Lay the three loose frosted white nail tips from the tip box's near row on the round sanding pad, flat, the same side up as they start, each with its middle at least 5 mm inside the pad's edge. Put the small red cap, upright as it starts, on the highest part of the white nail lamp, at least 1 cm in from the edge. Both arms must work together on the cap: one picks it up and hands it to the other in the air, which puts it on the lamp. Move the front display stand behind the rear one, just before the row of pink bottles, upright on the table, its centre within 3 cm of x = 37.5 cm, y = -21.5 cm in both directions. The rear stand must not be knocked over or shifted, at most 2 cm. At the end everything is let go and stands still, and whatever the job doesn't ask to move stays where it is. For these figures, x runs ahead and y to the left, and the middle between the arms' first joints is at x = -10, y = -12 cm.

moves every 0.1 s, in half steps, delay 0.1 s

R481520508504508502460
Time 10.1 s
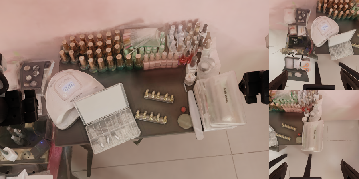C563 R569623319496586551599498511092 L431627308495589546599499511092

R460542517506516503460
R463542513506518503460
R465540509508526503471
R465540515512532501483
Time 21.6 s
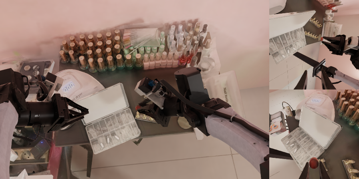C563 R500675326421558520531511594016 L465659315578558523557419515023

R445460481514440525500 L553518513498500480500
R455462484514452523500 L546512506495498486500
R457462484514456523500 L540508503493498487500
R457466484510456521500 L534504505495498492500
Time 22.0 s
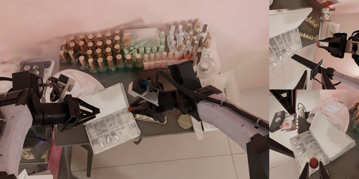C563 R495674325415553503509509599016 L472664317581553523552415514023

R457468486510458521500 L532502503497498492500
R463468489510464521500 L526498502497498492500
R467468489510468521500 L520496500497498494500
R467468489510470521500 L516492501499498494500
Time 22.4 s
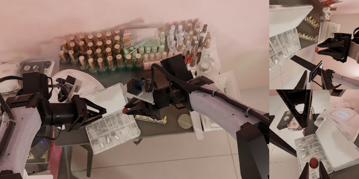C563 R491673323414550490493508599016 L476666318582553523550415515023

R467470489508470519500 L514492499
R469472489506470519500 L514492499
R468472493508472521500 L516492499
R474472496508478519500 L512490501
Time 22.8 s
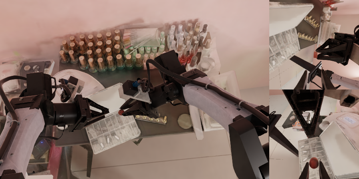C563 R488672322414548481481506598016 L478667319582552522550415517023

R478472496504484518500 L508488499
R482474496503488516500 L504486498
R484476497501490514500 L504486498
R486478497499492514500 L504486498
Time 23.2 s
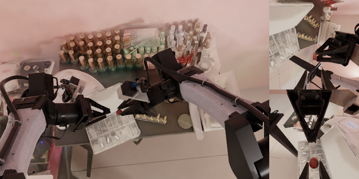C563 R487672322414547478476502597016 L479668319582552522549415518023

R486478497499492514500 L504486498
R488480497499494512500 L504486500
R492486497499496508500 L504486500
R496492498 L504490500
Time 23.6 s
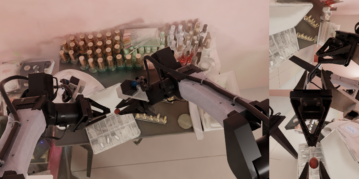C563 R485669321413543475473501596016 L479667319582552523549415517023

L502494500
hold
hold
hold
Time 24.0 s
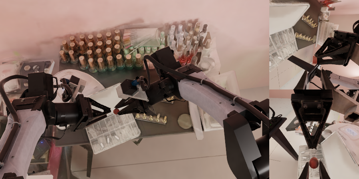C563 R485669321412541475473501596016 L479666319583551523548414516023

hold
L508504505
L513508509
L515512509
L512514505
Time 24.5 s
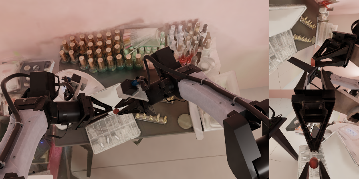C563 R485669321412541475473501596016 L481666320583550524548413513023

L510518503494498501500
L510522503492498501500
L510522501492498501500
L508522503492498501500
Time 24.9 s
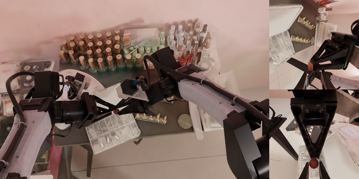C563 R485669321412541475473501596016 L483666321584549524548413512023

L508524503492498503500
L504522502494498503500
L500524500492498503500
L498522500492498503500
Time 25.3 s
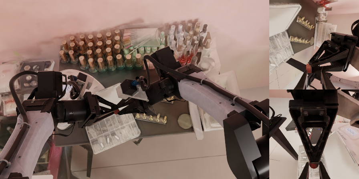C563 R485669321413541475473501596016 L484666321584549524547413513023

L498522500494498503500
L498520500494498503500
L498520500494498503500
L498518500494498503500
